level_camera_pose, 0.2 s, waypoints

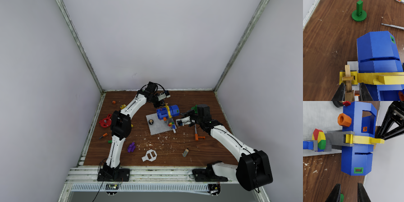R 209 737 471, -51 60 61, -20 -77 60, 26. L 81 744 591, 68 71 19, 22 5 -97, 24. Camera 910, -1 77 64, 100 2 0
R552684368449560561480423560026 L520686398568571519522505403024

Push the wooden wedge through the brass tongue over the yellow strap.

L514691398563576517527500404022
